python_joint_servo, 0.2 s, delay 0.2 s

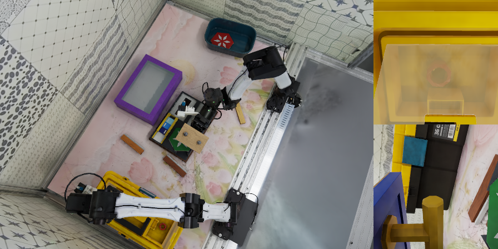R joints 43 119 46 63 -41 71, 274 100 108, 10 99 -12, 19 -14 -97, 11. L joints 22 123 135 -92 3 24, 403 466 219, 17 1 -99, -3 -100 -2, 44. Camera 158 376 1189, 14 -28 -95, -89 -45 0
right.servo_j([0.745, 2.069, 0.799, 1.106, -0.714, 1.238])
right.gripper.move(0.011)
left.servo_j([0.384, 2.146, 2.362, -1.614, 0.048, 0.426])
left.gripper.move(0.044)

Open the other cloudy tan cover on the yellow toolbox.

right.gripper.move(0.000)
left.servo_j([0.350, 2.203, 2.420, -1.455, 0.122, 0.378])
